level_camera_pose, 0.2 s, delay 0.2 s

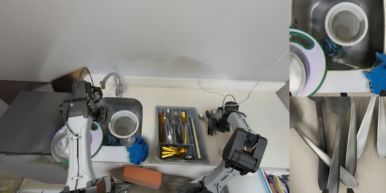R 471 822 410, 8 98 21, 97 -3 -25, 21. L -193 584 350, 2 90 43, 100 -1 -3, 92. Camera 877, 2 78 63, 100 -3 0
R618705353508598521597497475021 L452646337502590543600499497092

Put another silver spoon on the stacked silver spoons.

R616711352507597522594501467023
